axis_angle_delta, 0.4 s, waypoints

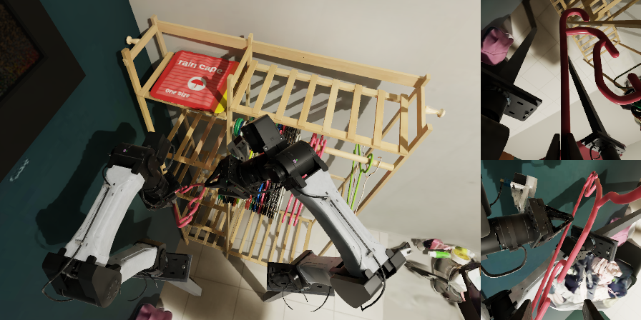R 143 38 343, -9 76 -64, -4 -65 -76, 44. L 150 179 198, -1 -16 -99, 66 -74 12, 7. Camera -121 -35 921, 51 3 -86, 8 -100 1

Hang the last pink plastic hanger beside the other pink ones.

right position: -0.7 3.5 -3.9; rotation: -0.10 0.76 -0.65 25.6; gripper: 4.4
left rotation: -0.26 -0.52 -0.81 0.1; gripper: 0.0
